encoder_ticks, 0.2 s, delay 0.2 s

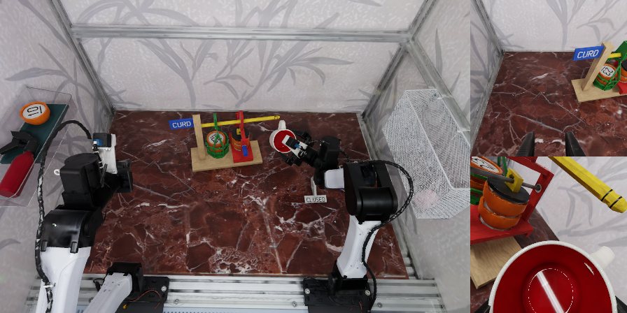R joints 2 117 54 49 -43 -43, 490 -172 123, 69 70 -18, 67 -52 54, 85. L joints -2 43 64 -50 -1 -1, 246 302 334, 87 0 -49, 0 -100 0, 28. Camera -146 6 945, 57 0 -82, 2 -100 1
2076,3378,2657,2603,1562,1562,85,2030,2540,2778,1480,2031,2031,28

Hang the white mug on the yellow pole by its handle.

2080,3333,2653,2658,1554,1560,68,2030,2540,2778,1480,2031,2031,28
